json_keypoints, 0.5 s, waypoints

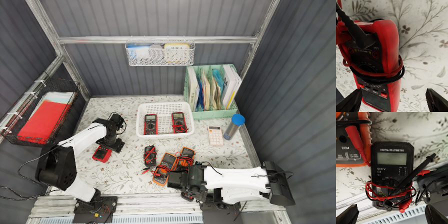R 43 -158 78, 9 -4 -100, -42 -91 0, 87. L 280 274 74, 9 29 -95, -33 -89 -30, 85. Camera -119 -49 873, 63 -1 -78, -3 -100 0
{"right": {"points": [33.1, -152.2, 197.0, 65.9, -109.1, 77.4, 21.0, -206.0, 77.8]}, "left": {"points": [269.2, 238.7, 188.7, 262.0, 226.5, 58.4, 297.2, 320.6, 90.3]}}

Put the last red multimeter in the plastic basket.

{"right": {"points": [33.2, -152.2, 197.1, 66.0, -109.1, 77.4, 21.1, -206.0, 77.8]}, "left": {"points": [212.5, 321.0, 197.2, 248.3, 259.9, 86.6, 282.5, 360.8, 93.4]}}
